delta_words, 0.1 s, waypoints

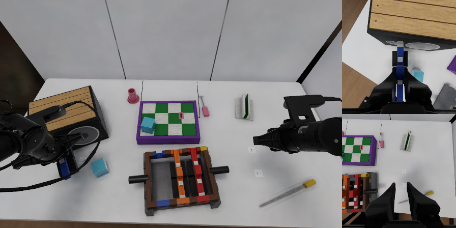R 271 454 261, -3 89 46, 100 0 6, 29. L -324 516 248, -18 95 26, 85 2 52, 16. Camera 637, 0 79 61, 100 0 0

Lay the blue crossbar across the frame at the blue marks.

R up 1 tipnear 1 open 1 L right 16 up 33 away 16 tipaway 2 close 16
